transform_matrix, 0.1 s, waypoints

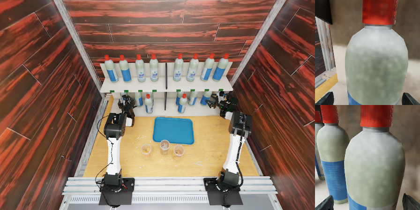R 602 -355 117, 65 76 1, 76 -65 2, 81. L 598 341 116, 91 41 3, 40 -91 2, 81. Camera -107 63 902, 63 1 -78, 0 -100 -1
right matrix: -0.022 0.761 0.649 0.602 0.008 -0.649 0.761 -0.355 1.000 0.022 0.008 0.117; gripper: 0.081
left matrix: -0.033 0.405 0.914 0.598 0.006 -0.914 0.405 0.341 0.999 0.019 0.027 0.116; gripper: 0.081

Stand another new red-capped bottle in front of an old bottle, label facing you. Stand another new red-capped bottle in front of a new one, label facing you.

right matrix: 0.019 0.752 0.658 0.619 -0.006 -0.658 0.753 -0.341 1.000 -0.018 -0.008 0.099
left matrix: 0.029 0.390 0.920 0.620 0.005 -0.921 0.390 0.349 1.000 -0.007 -0.029 0.094
